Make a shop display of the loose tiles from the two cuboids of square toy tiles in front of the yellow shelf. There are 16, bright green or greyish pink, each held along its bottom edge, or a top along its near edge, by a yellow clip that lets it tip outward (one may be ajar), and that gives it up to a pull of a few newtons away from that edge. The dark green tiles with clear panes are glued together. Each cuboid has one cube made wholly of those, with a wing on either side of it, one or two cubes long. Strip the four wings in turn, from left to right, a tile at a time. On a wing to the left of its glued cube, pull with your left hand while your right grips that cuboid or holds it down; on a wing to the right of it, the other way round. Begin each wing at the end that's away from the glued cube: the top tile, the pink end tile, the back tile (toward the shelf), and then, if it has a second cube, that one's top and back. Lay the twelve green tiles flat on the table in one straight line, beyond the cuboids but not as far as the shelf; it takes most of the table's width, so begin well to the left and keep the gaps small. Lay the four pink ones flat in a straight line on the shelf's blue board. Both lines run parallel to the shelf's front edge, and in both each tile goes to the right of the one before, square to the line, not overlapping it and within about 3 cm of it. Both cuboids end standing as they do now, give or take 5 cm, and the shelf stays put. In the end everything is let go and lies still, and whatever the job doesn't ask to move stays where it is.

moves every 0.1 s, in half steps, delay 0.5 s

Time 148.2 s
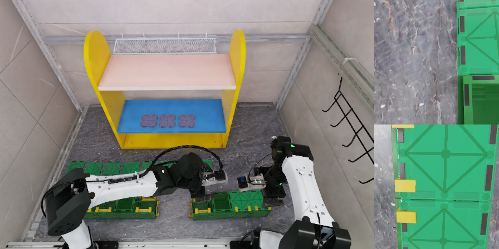C550 R568681321487599494495506600092 L527681329574565517508516402084

R516502506504500487500 L498504493493500502500
R514502505501500487500 L498504493
R514502505501500487500 L498504493
R513502504501498490500 L498504493
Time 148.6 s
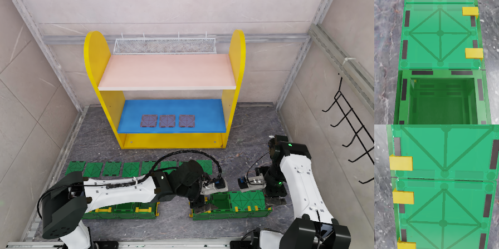C550 R570683321495600492495508600092 L526683320574567506506503400084

R510502504501500493500 L498504496
R507502501 L498504496
hold
hold
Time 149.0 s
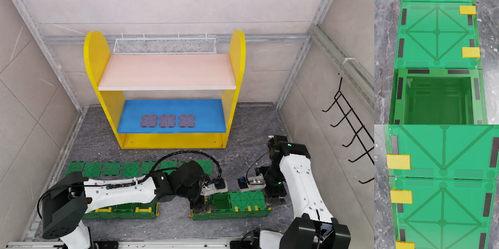C550 R570683322496600492495508600092 L526684319574567505506502400084

hold
hold
hold
R493518507504500501500 L522502506503500497510
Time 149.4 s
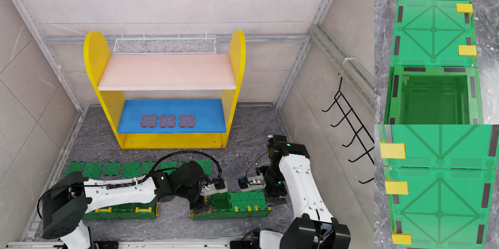C550 R572683322500600493495507600092 L526684318574567504506500400084

R490536518507500501500 L539504511504500496510
R490546518507500501500 L546512515504500493505
R491544519508500500500 L545512516505498491500
R494540516506500500500 L533514514507498490500
R495538512 L526516510507498490500
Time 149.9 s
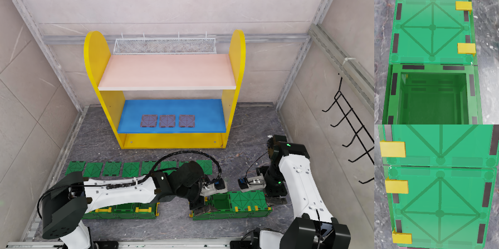C550 R572683322501600493495508600092 L526684318573568504506499400084

R497534506501500501500 L522520512507498490500
R499530499499500501500 L513532512505498491500
R497518500 L500548508503498497500
R497508503 L493558505500498503500
